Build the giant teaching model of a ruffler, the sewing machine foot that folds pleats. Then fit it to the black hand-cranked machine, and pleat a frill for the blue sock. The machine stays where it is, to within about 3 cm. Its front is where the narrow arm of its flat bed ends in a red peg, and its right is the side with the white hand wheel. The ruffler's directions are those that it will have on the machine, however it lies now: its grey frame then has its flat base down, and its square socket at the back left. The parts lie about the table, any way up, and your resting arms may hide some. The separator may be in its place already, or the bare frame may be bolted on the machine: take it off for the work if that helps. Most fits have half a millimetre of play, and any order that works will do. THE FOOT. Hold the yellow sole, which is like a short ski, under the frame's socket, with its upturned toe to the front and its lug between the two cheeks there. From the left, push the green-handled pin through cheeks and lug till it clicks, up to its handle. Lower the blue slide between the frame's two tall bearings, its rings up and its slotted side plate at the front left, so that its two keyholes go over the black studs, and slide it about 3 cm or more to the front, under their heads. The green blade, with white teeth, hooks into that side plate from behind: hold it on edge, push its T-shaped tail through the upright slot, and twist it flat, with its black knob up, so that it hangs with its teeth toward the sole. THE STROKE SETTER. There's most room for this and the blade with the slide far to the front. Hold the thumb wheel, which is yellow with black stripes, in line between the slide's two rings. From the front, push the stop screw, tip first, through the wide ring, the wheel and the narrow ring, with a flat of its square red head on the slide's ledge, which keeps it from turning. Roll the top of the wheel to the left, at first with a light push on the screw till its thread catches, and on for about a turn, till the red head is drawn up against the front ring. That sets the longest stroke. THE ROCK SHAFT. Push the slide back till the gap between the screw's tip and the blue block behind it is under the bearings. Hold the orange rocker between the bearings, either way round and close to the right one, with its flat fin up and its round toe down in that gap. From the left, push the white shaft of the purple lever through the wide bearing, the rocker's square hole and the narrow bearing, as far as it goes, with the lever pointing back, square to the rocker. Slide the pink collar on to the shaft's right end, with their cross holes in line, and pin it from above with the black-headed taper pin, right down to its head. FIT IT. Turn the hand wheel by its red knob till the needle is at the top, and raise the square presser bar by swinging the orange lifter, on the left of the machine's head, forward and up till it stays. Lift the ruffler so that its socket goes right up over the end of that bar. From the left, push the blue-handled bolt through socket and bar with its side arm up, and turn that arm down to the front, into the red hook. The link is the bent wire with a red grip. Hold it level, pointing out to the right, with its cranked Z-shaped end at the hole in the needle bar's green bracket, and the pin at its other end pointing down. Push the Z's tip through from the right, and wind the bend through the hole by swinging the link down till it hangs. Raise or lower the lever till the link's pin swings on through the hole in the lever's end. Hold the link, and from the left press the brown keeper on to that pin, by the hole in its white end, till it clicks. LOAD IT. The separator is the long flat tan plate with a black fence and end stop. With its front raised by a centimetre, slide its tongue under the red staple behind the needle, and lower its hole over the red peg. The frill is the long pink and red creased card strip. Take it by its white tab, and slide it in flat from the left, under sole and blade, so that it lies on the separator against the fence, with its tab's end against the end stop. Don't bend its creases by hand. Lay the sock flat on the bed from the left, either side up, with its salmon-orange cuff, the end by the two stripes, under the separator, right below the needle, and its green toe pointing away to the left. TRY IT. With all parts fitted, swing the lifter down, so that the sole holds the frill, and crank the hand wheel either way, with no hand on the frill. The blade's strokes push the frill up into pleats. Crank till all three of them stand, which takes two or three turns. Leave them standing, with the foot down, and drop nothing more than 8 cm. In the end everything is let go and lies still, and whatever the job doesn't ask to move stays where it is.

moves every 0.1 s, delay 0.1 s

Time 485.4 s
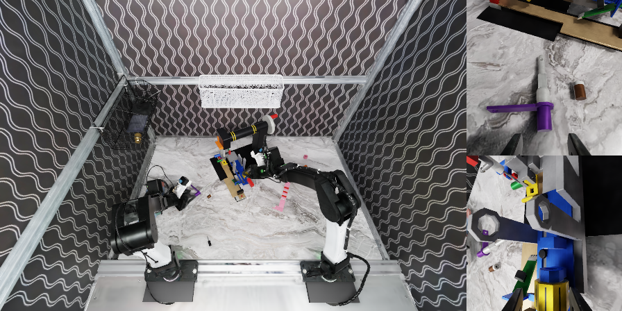C550 R515705388431564534572558538037 L449713363561557554570492429040

R501517496500502495493
R503517496501502491500
R503517496503502487500
R503516496505502483500
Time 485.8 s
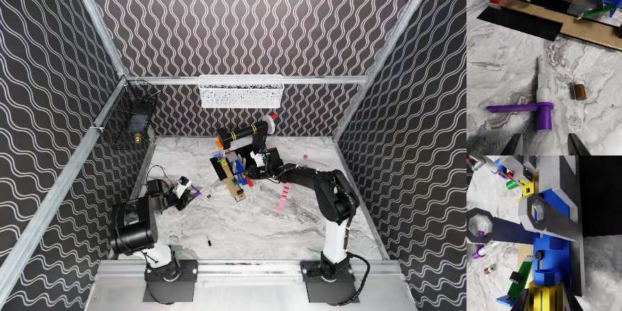C550 R516706389432565535574557537029 L449713363561557554570492429040

R505516495506502479500
R508517494506503477500
R510517493506503475500
R512517493506504473500
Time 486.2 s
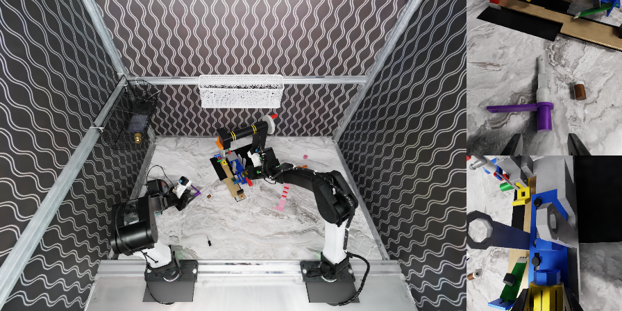C550 R515706390443570543581541541029 L449713363561557554570492429040

R512516493507504472500
R514516493507504472500
R515515493507504472500
R516515494507504472500
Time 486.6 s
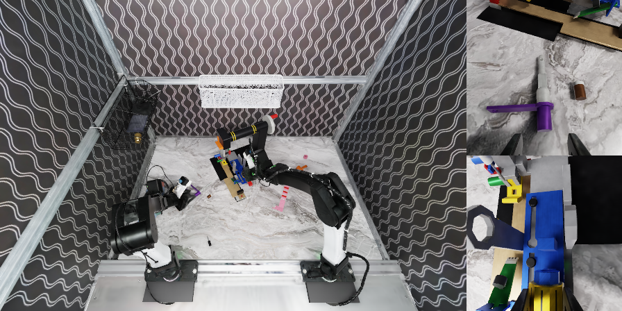C550 R514706390459575551588519543029 L449713363561557554570492429040

R516514494507505472500
R517514495507505472500
R516513496507505472500
R517512496507505472500
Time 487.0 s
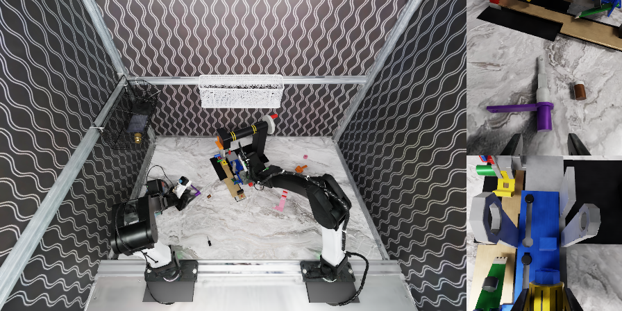C550 R514706389475576560590495543029 L449713363561557554570492429040

R517512496507506472500
R518511496508506471500
R518510497508506471500
R518509497508506471500
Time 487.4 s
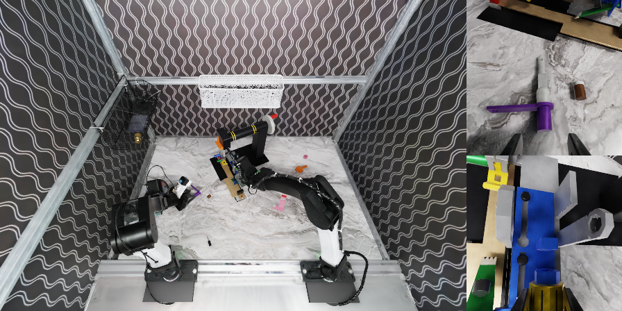C550 R513706389492573567587472541029 L449713363561557555570492429040

R518508497508506471500
R519507497509506471500
R515510496506504477500
R510512495504503483500
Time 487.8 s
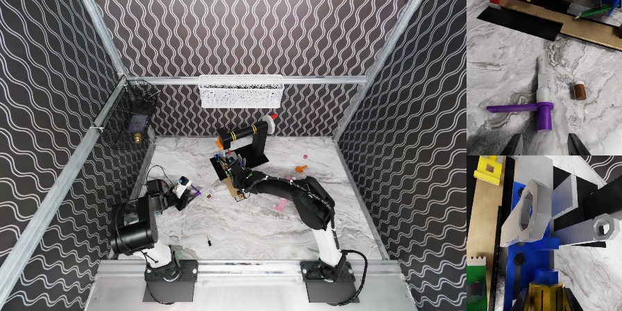C550 R513706389507567574579451536029 L449713363561557555570492429040

R511512495501503488512
R511511495500503491512
R511510496499503493507
R511504498501503495500
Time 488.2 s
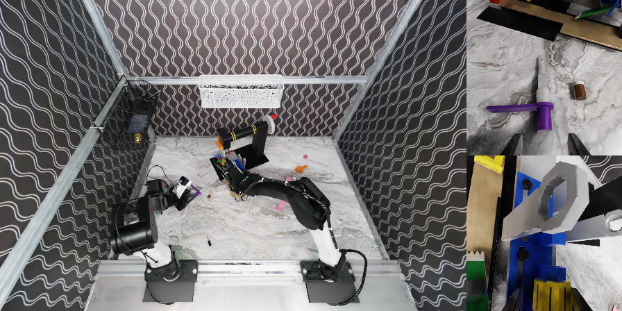C550 R513708388512565575575444536040 L449713363561557555570492429040

R510503499501503495500
R510503499501504495500
R508502495499504497500
R505501491496503499500
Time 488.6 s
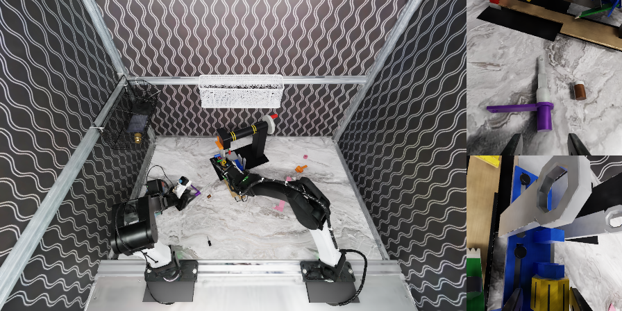C550 R514708387515565575574442535040 L449713363561557555570492429040

R496494493494501507500
R488488496494499514500
R488487498493499519500
R490485499492499522500
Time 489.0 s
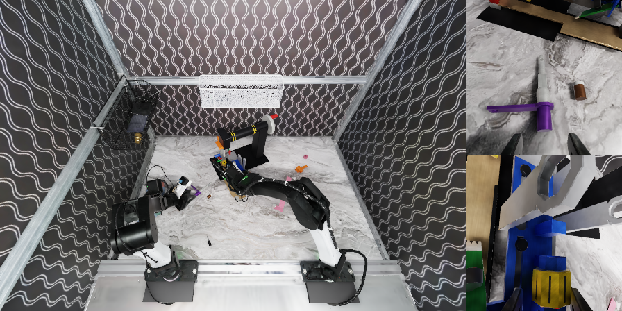C550 R515709386515568572575445536040 L449713363561557555570492429040

R488483499490497527500
R486481498489496531500
R487480498489496534500
R487479498489496535500
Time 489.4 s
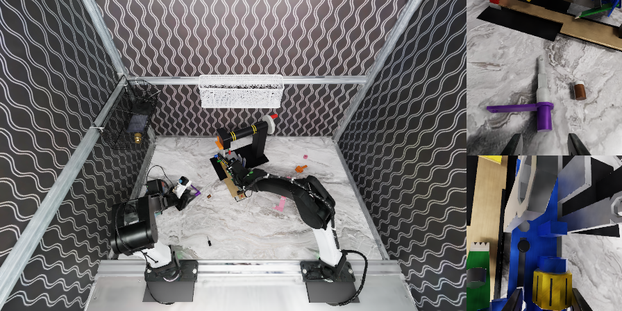C550 R514709386502577564583463541040 L449713363561557555570492429040

R488479499490496535500
R489479500490496535500
R489478501490496535500
R489476502490496535500
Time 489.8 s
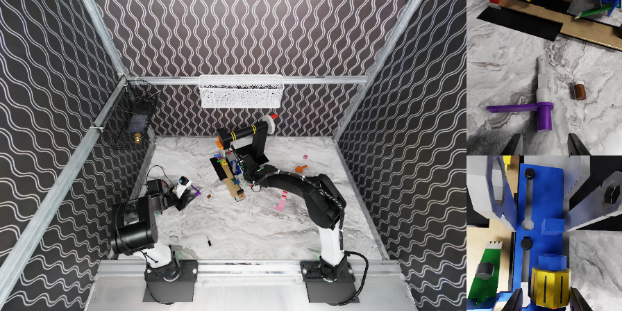C550 R515709386481583553589491544040 L449713363561557555570492429040

R488473502491496535500
R488471501492496535500
R489471501492496535500
R489470502493496536500
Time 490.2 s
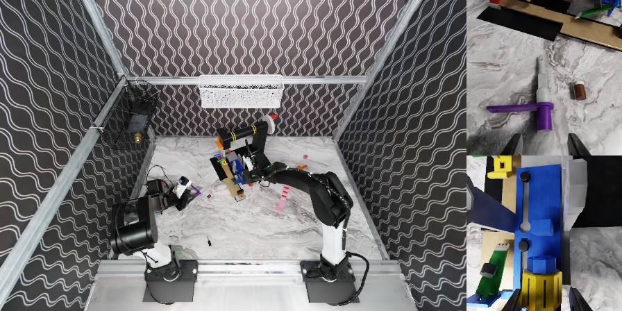C550 R516709387461582543588520542040 L449713363561557555570492429040

R491469503493496536500
R492468503494496535500
R494470504497497527500
R495473504500498519500
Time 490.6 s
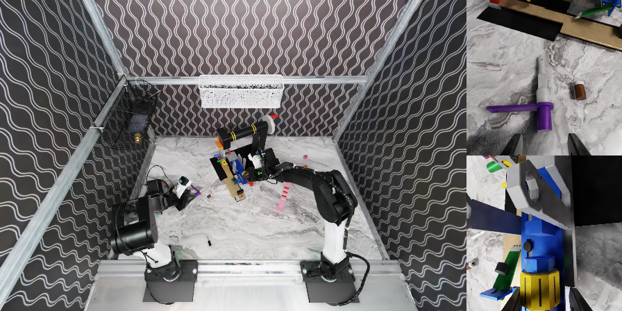C550 R517709387441573534580548537040 L449713363561557555570492429040

R497477503502498513500
R499482502502498509500
R501485501502499507500
R502486501502499507500
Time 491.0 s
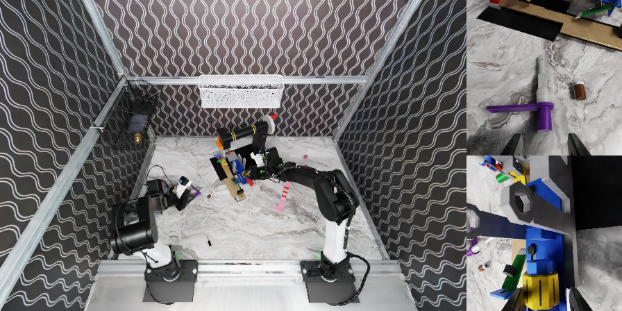C550 R517707388436569533576554535040 L449713363561557555570492429040

R501487501502499506500
R501486501502499506500
R501486501502499505500
R501486501502499505500
